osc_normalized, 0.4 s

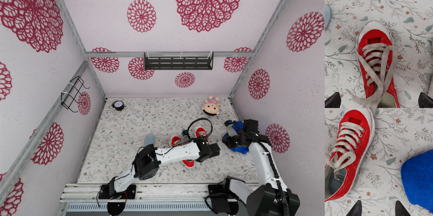R 246 -329 148, 45 16 -88, 32 -95 0, 39. L 209 -81 123, 55 19 -81, 33 -94 0, 92. Camera -122 57 890, 64 0 -77, 0 -100 0

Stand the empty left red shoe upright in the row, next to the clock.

[0.002, -0.033, 0.002, 0.005, 0.003, 0.014, 0.14, -0.023, -0.024, -0.010, -0.006, 0.001, 0.014, -1.00]
